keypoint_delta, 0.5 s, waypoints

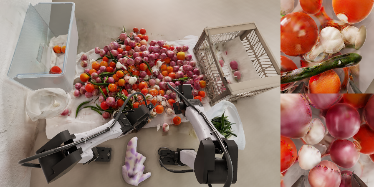R 261 802 211, 27 94 23, 93 -31 20, 61. L 15 800 152, 32 89 32, 64 4 -77, 54. Camera 837, 1 94 34, 100 -1 0

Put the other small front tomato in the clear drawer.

R501505501500499497492504496 L499508502491503502496503494
